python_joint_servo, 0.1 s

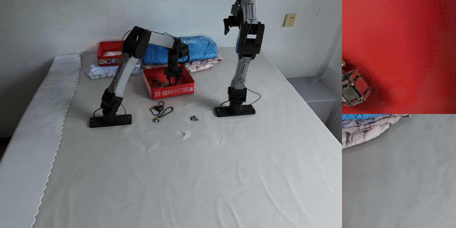R joints -13 78 99 -84 -7 -11, 277 -353 301, 47 2 -88, -1 -100 -2, 92. L joints -53 127 101 -64 0 -47, 258 -29 28, -1 0 -100, -9 -100 0, 28. Camera -1049 153 856, 78 -10 -62, -13 -99 0
right.servo_j([-0.229, 1.354, 1.723, -1.469, -0.123, -0.184])
right.gripper.move(0.092)
left.servo_j([-0.917, 2.218, 1.767, -1.122, 0.009, -0.822])
left.gripper.move(0.028)

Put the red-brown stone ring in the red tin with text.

left.servo_j([-0.920, 2.247, 1.767, -1.113, 0.003, -0.846])
left.gripper.move(0.022)
